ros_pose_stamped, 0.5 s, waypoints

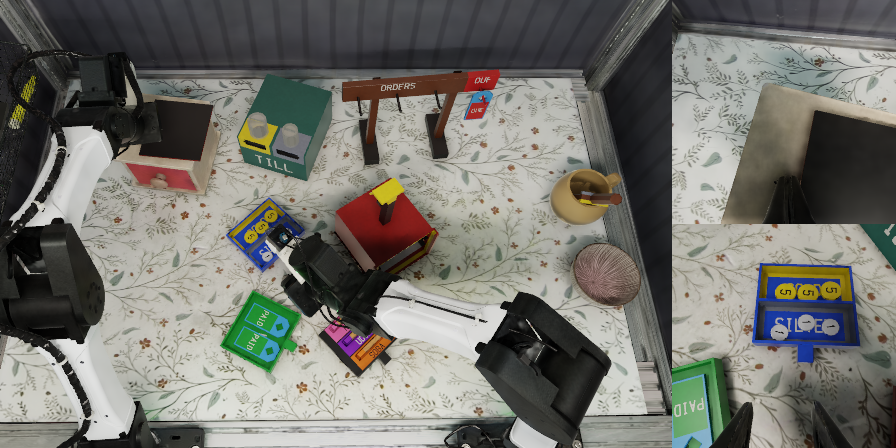R 284 58 61, 44 48 -75, 74 -68 0, 38. L 551 344 124, 58 8 -81, 12 -99 -1, 0. Camera 1 2 928, 40 -1 -92, -1 -100 1
right_pose: {position: {x: 0.2845, y: 0.0581, z: 0.0605}, orientation: {x: -0.858, y: -0.376, z: -0.321, w: 0.141}}
right_gripper: {position: 0.0385}
left_pose: {position: {x: 0.5511, y: 0.3437, z: 0.1244}, orientation: {x: -0.950, y: -0.055, z: -0.306, w: 0.025}}
left_gripper: {position: 0.0000}

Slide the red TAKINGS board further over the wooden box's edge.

right_pose: {position: {x: 0.3172, y: 0.0490, z: 0.0711}, orientation: {x: -0.851, y: -0.353, z: -0.359, w: 0.150}}
right_gripper: {position: 0.0374}
left_pose: {position: {x: 0.5518, y: 0.3390, z: 0.1261}, orientation: {x: -0.949, y: -0.044, z: -0.310, w: 0.016}}
